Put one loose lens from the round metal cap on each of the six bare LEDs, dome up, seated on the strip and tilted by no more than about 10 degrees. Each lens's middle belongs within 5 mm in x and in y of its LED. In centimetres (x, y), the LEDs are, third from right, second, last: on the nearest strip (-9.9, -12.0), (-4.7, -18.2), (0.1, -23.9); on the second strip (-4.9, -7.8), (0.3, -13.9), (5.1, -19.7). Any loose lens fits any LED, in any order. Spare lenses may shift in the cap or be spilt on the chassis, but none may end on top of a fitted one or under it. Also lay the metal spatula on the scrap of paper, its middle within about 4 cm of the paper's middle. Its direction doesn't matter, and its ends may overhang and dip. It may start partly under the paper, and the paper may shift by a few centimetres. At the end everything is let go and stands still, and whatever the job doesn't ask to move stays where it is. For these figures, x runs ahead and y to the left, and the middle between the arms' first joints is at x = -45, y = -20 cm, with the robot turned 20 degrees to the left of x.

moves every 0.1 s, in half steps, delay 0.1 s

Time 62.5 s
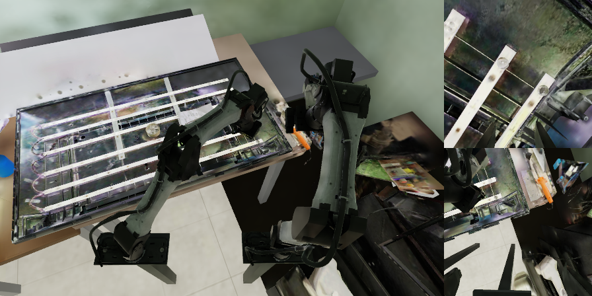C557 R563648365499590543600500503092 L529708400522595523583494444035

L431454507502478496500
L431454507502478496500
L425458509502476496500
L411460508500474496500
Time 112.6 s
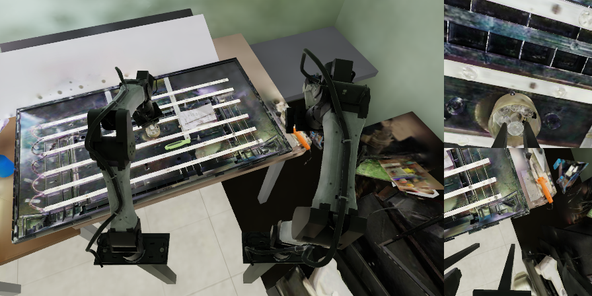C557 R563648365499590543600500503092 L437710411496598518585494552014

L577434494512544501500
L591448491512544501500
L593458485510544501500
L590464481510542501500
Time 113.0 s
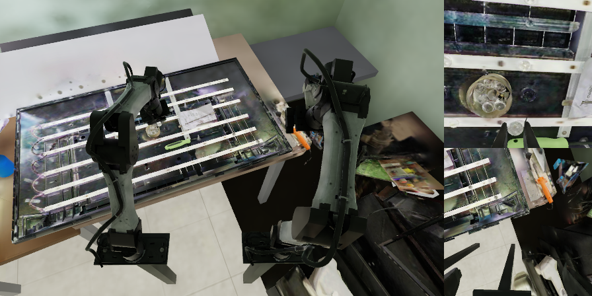C557 R563648365499590543600500503092 L450705410500598521594493534014

L586472478508540503500
L588476474506540502500
L590476475508540503500
L586476474508540501500
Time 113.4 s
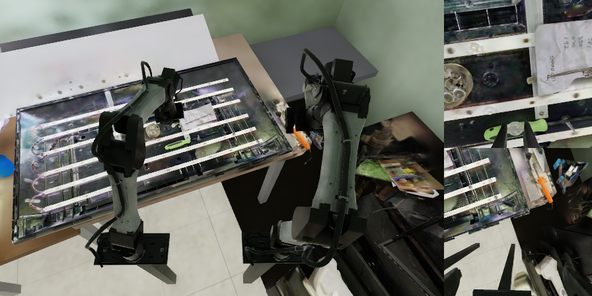C557 R563648365499590543600500503092 L464705408503597522598493516014

L586474474508540501500
L586472474508540501500
L586472476508540501500
L588472478508540501500
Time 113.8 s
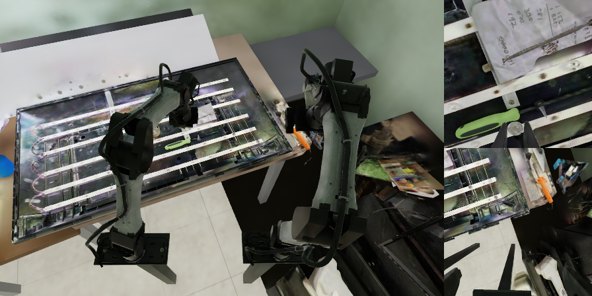C557 R563648365499590543600500503092 L477705404507597522600494497014

L590472483508542499500
L589472487508540499500
L591480485506540500500
L592492483504542502500
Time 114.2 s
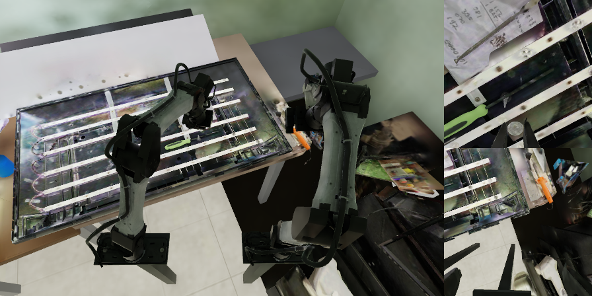C557 R563648365499590543600500503092 L491701402512596524597493478014

L590502481502540504500
L588502478502540504500
L590500479502542502500
L588496480502540502500
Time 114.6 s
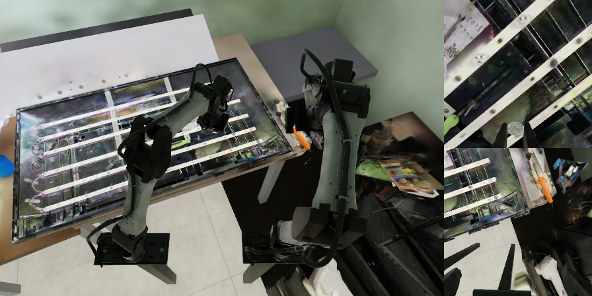C557 R563648365499590543600500503092 L505702399515596522592495460014

L590498481502542502500
L592500479504542502500
L588502478504542502500
L576520478500538504500
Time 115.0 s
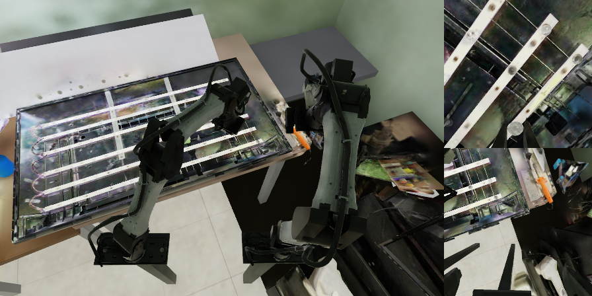C557 R563648365499590543600500503092 L519702397518596520583496444014

L566536481496534506500
L541532485496524506500
L523538488494516506500
L511534489494510506500
